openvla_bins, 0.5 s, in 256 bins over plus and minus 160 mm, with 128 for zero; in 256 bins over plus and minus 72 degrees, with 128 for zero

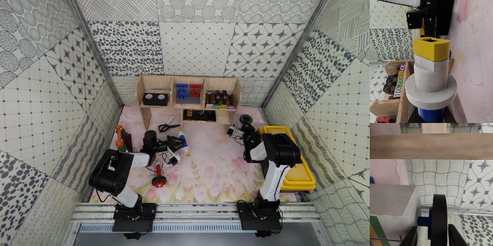R 387 8 973, 10 -73 67, 1 -67 -74, 36. L -8 111 824, 96 -11 26, -13 66 74, 24. Camera 881, 1 -62 -78

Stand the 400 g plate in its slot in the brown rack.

128 131 131 128 128 128 0 128 128 128 128 128 128 0
